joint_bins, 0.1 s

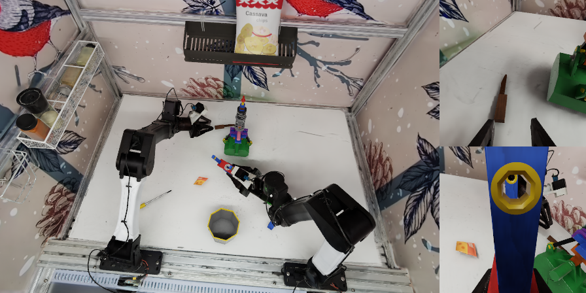R joints 37 102 27 65 -18 -24, 313 -13 117, 57 80 -19, 80 -49 34, 32. L joints -6 144 101 3 60 32, 556 98 58, 29 -89 -35, -94 -33 6, 34. Camera -92 14 935, 53 3 -85, 8 -100 1

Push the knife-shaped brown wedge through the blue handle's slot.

128 128 128 128 128 128 0 128 129 129 126 128 129 96
